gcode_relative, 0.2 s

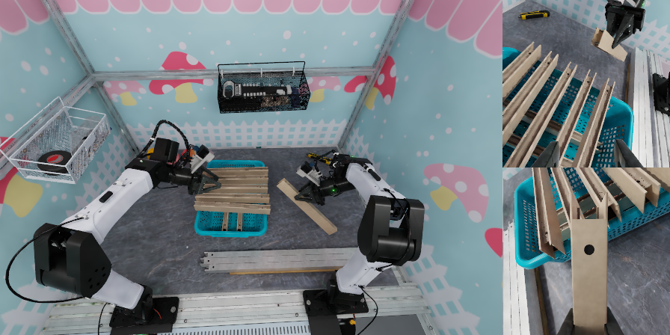R 311 -217 166, 10 81 -58, 88 -35 -33, 19. L 326 75 246, 10 -89 -45, -91 -26 32, 44. Camera -90 -22 795, 65 -3 -76, -4 -100 1

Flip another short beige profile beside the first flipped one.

T1 G91 G1 X-15.0 Y-10.0 Z-16.5 A-5.7 B-2.2 C3.4 S0.0
T2 G91 G1 X-3.6 Y7.1 Z-6.3 A5.6 B-1.9 C-3.7 S43.5
